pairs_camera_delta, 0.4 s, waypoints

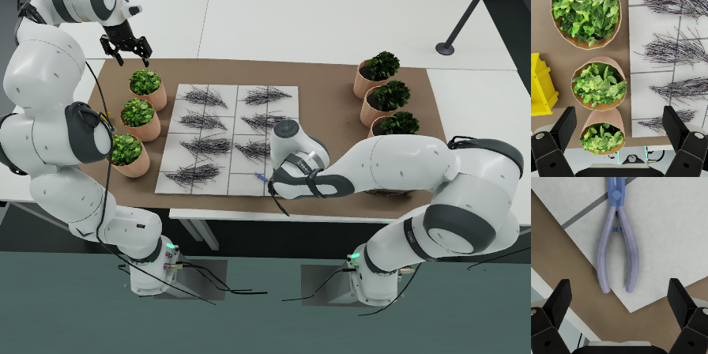R 62 26 1085, 1 46 89, 56 -74 37, 88. L -450 -385 1012, 1 50 86, 100 8 -5, 87. Camera 1036, 0 -45 -89

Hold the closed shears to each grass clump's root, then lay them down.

R: position x=-2 y=+8 z=+15 rotation rx=+0.5 ry=+0.2 rz=+1.0
